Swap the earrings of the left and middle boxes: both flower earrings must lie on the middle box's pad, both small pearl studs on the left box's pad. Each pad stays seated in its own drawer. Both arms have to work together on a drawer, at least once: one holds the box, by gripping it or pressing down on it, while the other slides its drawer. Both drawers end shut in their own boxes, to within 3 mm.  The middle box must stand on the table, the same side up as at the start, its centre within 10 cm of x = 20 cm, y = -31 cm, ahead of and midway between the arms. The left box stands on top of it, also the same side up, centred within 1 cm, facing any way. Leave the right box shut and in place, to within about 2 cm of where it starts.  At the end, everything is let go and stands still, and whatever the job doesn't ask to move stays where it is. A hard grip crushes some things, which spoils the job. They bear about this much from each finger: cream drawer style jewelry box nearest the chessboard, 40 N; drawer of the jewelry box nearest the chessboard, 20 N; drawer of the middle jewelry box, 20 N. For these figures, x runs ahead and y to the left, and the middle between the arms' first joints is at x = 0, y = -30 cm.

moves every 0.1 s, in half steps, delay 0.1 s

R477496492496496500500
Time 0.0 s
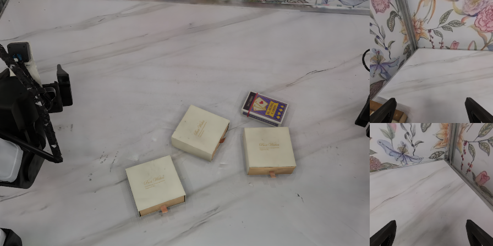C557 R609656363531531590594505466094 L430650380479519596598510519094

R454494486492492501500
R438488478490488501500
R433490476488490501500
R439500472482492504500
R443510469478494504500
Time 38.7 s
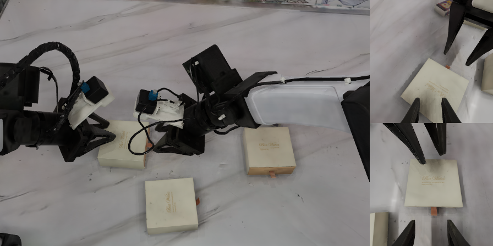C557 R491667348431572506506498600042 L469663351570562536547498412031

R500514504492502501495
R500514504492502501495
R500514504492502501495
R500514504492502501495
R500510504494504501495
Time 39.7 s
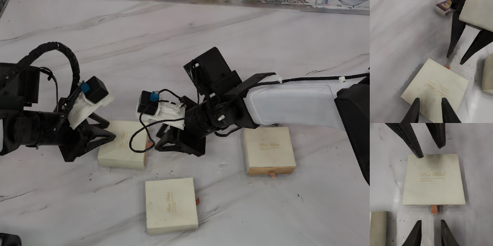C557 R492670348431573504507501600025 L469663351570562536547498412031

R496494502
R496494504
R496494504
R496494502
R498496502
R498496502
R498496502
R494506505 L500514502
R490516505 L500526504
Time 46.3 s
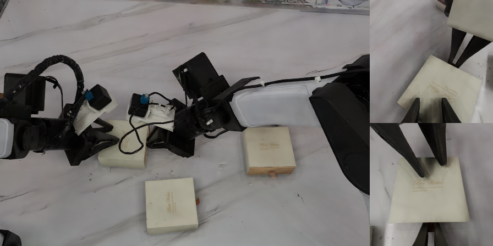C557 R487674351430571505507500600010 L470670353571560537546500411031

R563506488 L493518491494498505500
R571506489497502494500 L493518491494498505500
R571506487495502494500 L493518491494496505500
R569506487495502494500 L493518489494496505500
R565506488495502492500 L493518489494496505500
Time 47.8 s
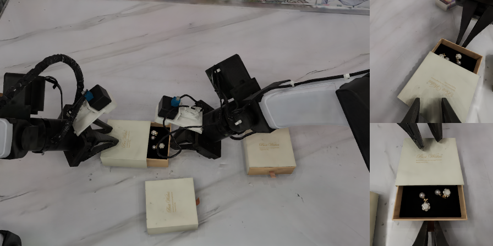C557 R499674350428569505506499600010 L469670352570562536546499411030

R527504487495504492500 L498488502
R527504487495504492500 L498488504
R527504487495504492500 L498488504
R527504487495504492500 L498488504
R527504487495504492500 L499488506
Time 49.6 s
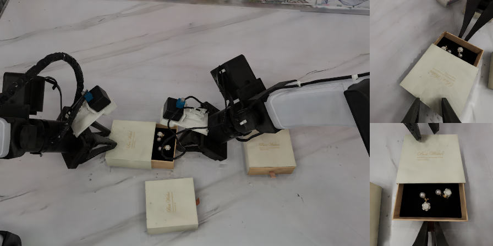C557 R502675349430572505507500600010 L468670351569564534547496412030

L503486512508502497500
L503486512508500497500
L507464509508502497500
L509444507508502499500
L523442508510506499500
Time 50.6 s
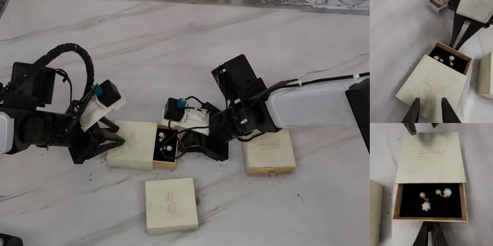C557 R503675349431572504507501600010 L473666350570565530543495410030

L508504517512500495500
L509510513510502495500
L507512509510502495500
L507510509510502495500
L507508509510502495500
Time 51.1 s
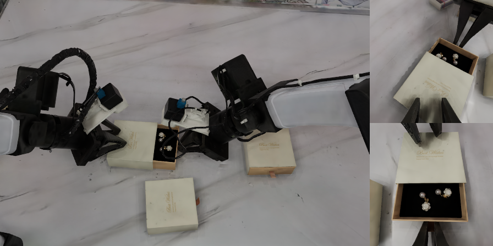C557 R503675349431572504507501600010 L473669350570565531544496410030

L509506511510502495500
L507506507508502497500
L506506503506502497500
L504504502
L504504500
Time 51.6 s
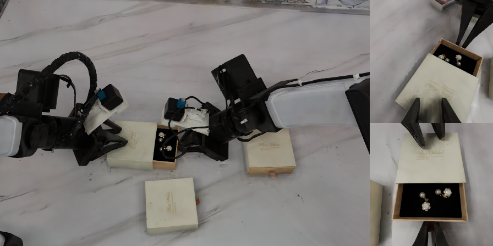C557 R503675349431572504507501600010 L474669352570563533544499410030

L504504500
L504504500
L504504500
L504504500
L504504500
L504504498
L504504498
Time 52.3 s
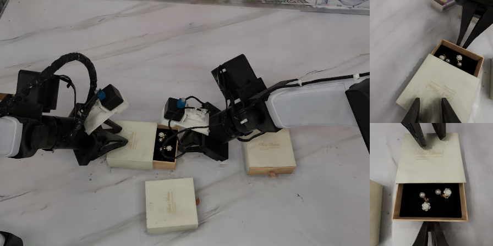C557 R503675349431572504507501600010 L474670352571562534544500410030

L504504496
L504502496
L502502496
R502502502 L502510496
R504502502 L502518496
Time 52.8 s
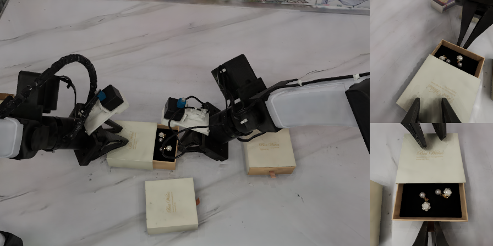C557 R503675349431572504507501600010 L474670353571562535544500410030

R516502498 L501518494
R526502498 L499518492
R534502497 L497518490494500503500
R532502497 L497518490492498505500
R530504495 L495518488492498505500
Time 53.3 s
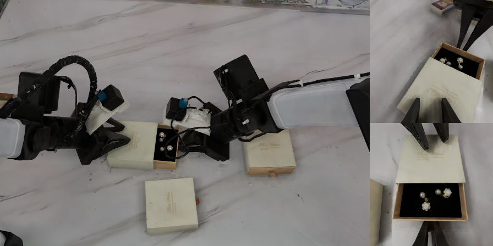C557 R504675349429571504506501600010 L475670353573559535542501409030

R526504496 L493512489492498505500
R524504494 L491506489492498505500
R524504496 L491500489492498505500
R524504496 L493494489492498505500
R524504496 L493488491494498505500
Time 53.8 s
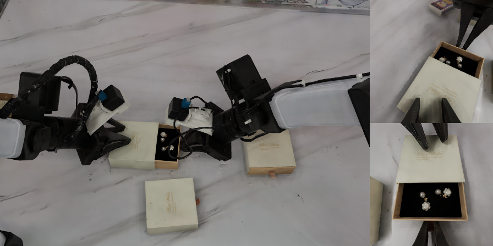C557 R504675349429571504506500600010 L475670352573560534542500409030

R522504494 L493488495494498505500
R522504494 L496488498
R518502494 L496488502
R516502495 L496490504
R516502495 L498490504
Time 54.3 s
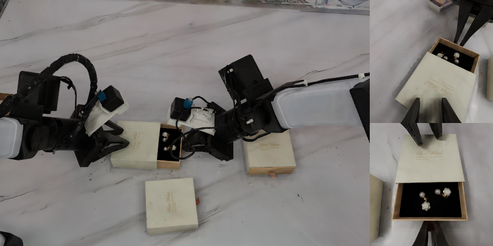C557 R505675349429571504506500600010 L475669351572562533543498410030

R516502495 L499490506
R513502493 L499488506
R508504495 L499488506
R504504496 L499488506
R502504496 L499488506
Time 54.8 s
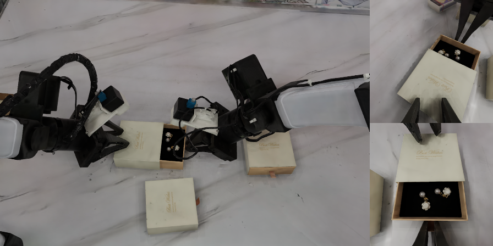C557 R507675349430572505507500600010 L475670351572562532543498410030

R502504496 L499488506
R500504496 L499488506
R500502496 L499488506
L499490508
L501492506
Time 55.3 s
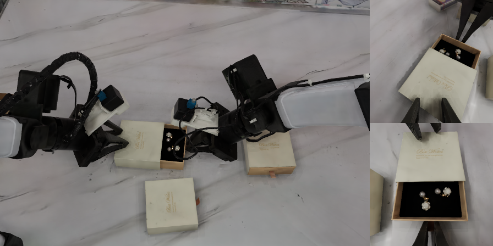C557 R507675349431572504507501600010 L474669351571563532543497410030

L503490508
L503490508
L503490508
L505468506
L507448505
L515442505507502493500
L520452502507506489500
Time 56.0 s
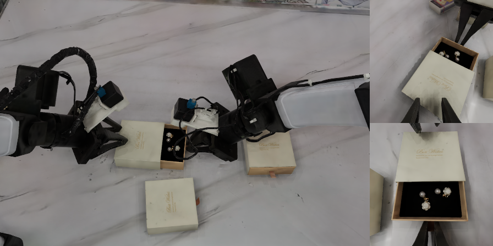C557 R507675349431572504507501600010 L475663352571562534543500410030

L522486494504506484500
L524500494504508480500
L524512496504508482500
L522522496502508484500
L518520498505508487500
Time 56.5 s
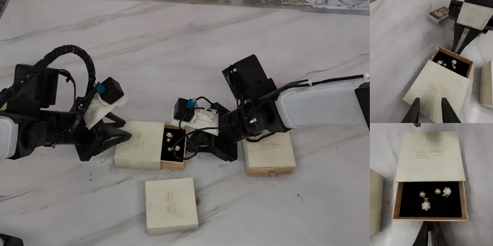C557 R507675349431572504507501600010 L477664352574558534542499409030

L514516499505506489500
L512512499505506491500
L512506497505504491500
L510508495503504492500
L509512493503504492500
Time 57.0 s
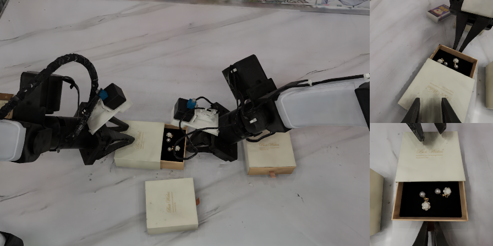C557 R507675349431572504507501600010 L478667352575556534541500409030

L508516495501504494500
L508516495501506494500
L508508495501506494500
L507506493501504494500
L505506491499504494500
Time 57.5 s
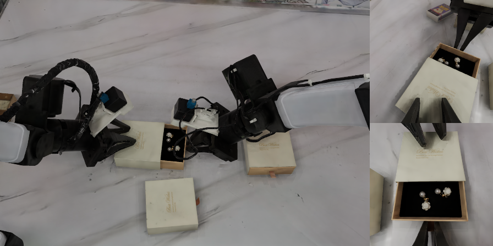C557 R507675349431572504507501600010 L478669352576555534541500409030

L505506491499504494500
L505506491500504496500
L505506489
L505506489
L505506489
L505506489
L505506489
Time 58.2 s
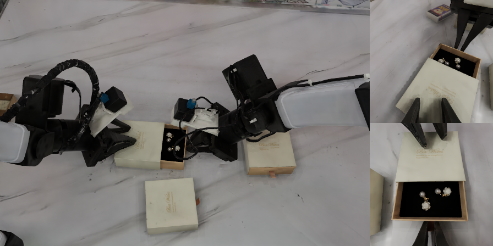C557 R507675349431572504507501600010 L478669353576554535541501409030

L503506490
L503504492
L501504492
L501504492
L501506492
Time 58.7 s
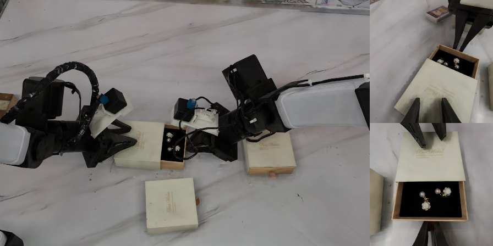C557 R507675349431572504507501600010 L479669352577553534540501408030

L501504494
L501504494
L501504494
L501504494
L501504494
L501504494
L499504494
L499504494
L500504496
L500504496
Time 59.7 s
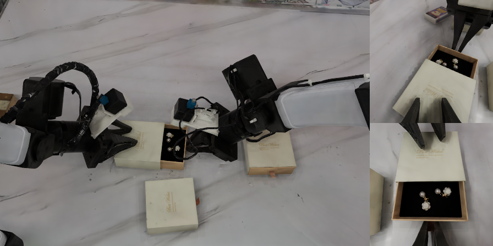C557 R507675349431572504507501600010 L479669352578553534539501408030

L500504496
L500504496
L500504496
L498504496
L498504496
R504502500 L498512496
R506502499 L498518496
R518502498 L498518498
R526502498 L496516496
R530504497 L494516497494498503500
R526504498 L492516497494496505500
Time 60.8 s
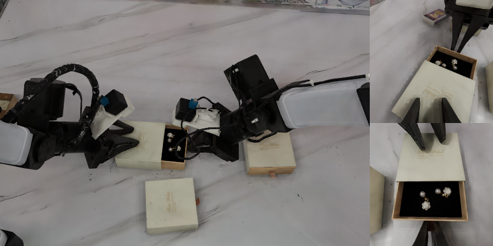C557 R508675348430571504507501600010 L480669352580551532537501407030

R520502500 L490516499494494505500
R516502500 L488510499495494507500
R514502501 L488504501495494507500
R514502501 L488498501495494507500
R512502501 L488490501497494506500
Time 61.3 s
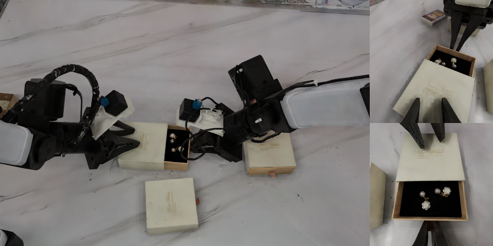C557 R510675348430571504506501600010 L480669351580551531537499407030

R510502503 L488486505499494506500
R506502503 L489484509501494506500
R504502504 L491486513503494506500
R502502504 L492486517505494506500
R502502504 L492486521506494503500
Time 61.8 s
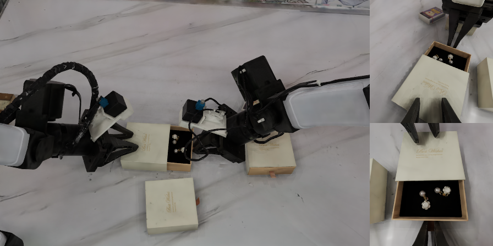C557 R511675348430572503506501600010 L480669349580553529537496407030

R502502504 L494486521506494503500
R502502504 L494486521506494503500
R502502504 L494486521506494503500
R502502504 L494486521506494503500
R502502504 L494486521508494503500
R502502504 L494486521508494503500
L494486521508494503500
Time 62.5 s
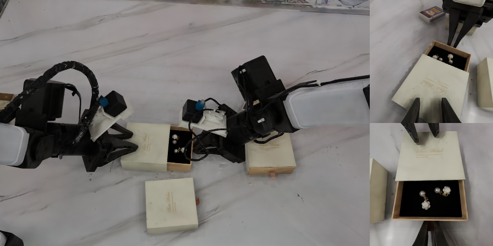C557 R511675348430572503506501600010 L480669349579553529537496407030

L494486521508494503500
L496486520508496503500
L496486518508496501500
R502500502500502500509 L496486518508496501500
R500500502500502500509 L496486518508496501500
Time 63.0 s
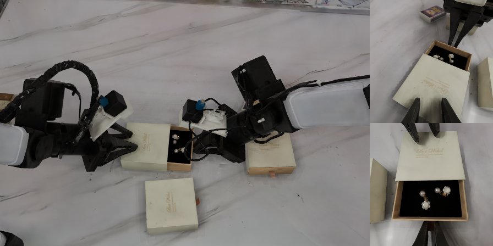C557 R511676348431573504507501600012 L479669349579554530538496407030

R498498502500500502506 L496486518508496501500
R482486504505496508500 L496486518508496501500
R476482504505494510500 L498484520508496501500
R476480506507494511500 L498484520508496501500
R478450506507494511500 L503480514508496501500
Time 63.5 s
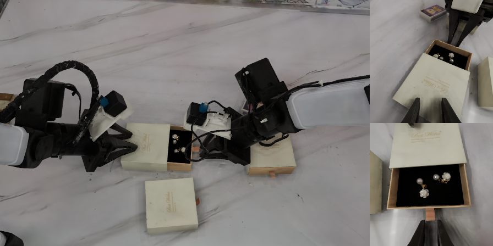C557 R514678347434575504509503599018 L479669349579554529538495408030

R480420506507494511500 L511474507510496501500
R479416508507494511500 L511474507510496501500
R476400498511488515505 L503458508508496499500
R476398482511482515505 L495448509506496501500
R481424450507470515500 L491438509506496501500
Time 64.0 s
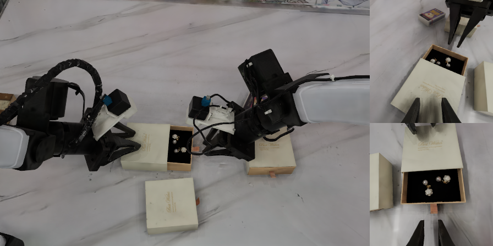C557 R516670345436576502508504600022 L481666347578554530538496408030

R479444428507460515500 L493430515508496501500
R473462428506460518500 L493444513506496501500
R476478414504456516500 L494454501502500504500
R473478406504454518500 L497458492502504504500
R470474416504456520500 L499458492504504504500
